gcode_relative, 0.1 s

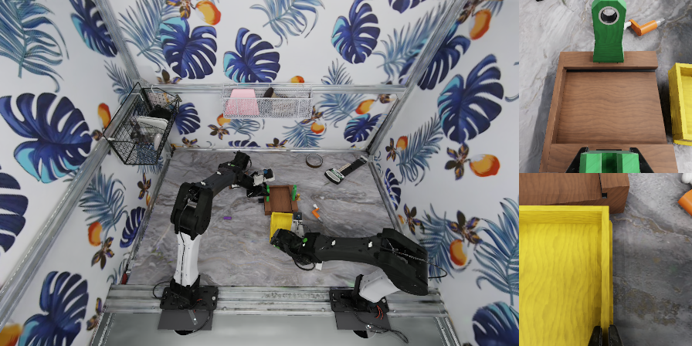R 219 -84 55, 63 -5 -78, -7 -100 0, 6. L 412 27 102, 4 -76 -64, -100 -5 0, 31. Camera -137 54 907, 63 0 -78, 1 -100 0

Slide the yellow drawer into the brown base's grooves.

T1 G91 G1 X0.1 Y0.7 Z0.4 A0.0 B0.0 C0.0 S0.0
T2 G91 G1 X0.0 Y0.0 Z0.0 A0.0 B0.0 C0.0 S17.6
